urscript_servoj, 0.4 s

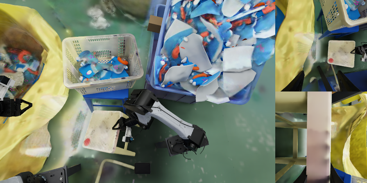R joints 44 171 51 74 -42 -107, 173 -4 366, -9 85 -52, 25 53 81, 30. L joints 17 92 60 -46 26 31, 323 354 670, 30 -36 -88, -34 -91 26, 67. Camera 52 -1 1304, 33 -20 -92, -25 -96 12
servoj([0.7660, 2.9800, 0.8959, 1.2993, -0.7369, -1.8617]) # right
rq_move(174) # right
servoj([0.3008, 1.6084, 1.0443, -0.8022, 0.4490, 0.5498]) # left
rq_move(76) # left

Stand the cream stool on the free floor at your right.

servoj([0.7699, 2.8602, 0.8188, 1.3205, -0.7767, -1.8108]) # right
rq_move(255) # right
rq_move(75) # left
